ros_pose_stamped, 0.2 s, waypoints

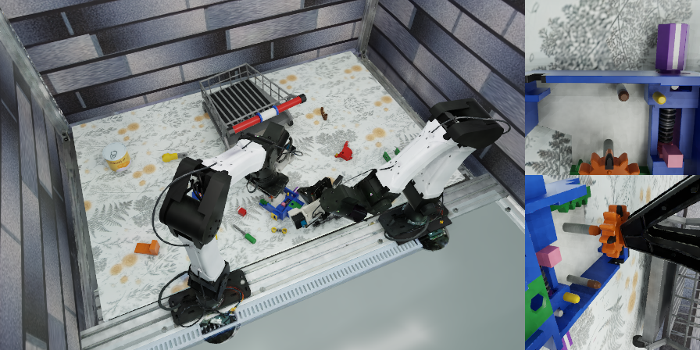R 158 -20 77, 81 38 -45, 43 15 89, 0. L 195 56 70, 12 -22 -97, -87 -49 1, 11. Camera -344 303 955, 55 -22 -81, -38 -92 0
right_pose: {position: {x: 0.1578, y: -0.0198, z: 0.0773}, orientation: {x: 0.474, y: 0.707, z: 0.449, w: 0.271}}
right_gripper: {position: 0.0000}
left_pose: {position: {x: 0.1953, y: 0.0556, z: 0.0702}, orientation: {x: 0.858, y: -0.498, z: 0.108, w: 0.067}}
left_gripper: {position: 0.0108}

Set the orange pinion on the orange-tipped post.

right_pose: {position: {x: 0.1579, y: -0.0198, z: 0.0775}, orientation: {x: 0.474, y: 0.707, z: 0.450, w: 0.271}}
left_pose: {position: {x: 0.1953, y: 0.0548, z: 0.0658}, orientation: {x: 0.848, y: -0.515, z: 0.106, w: 0.065}}
left_gripper: {position: 0.0059}
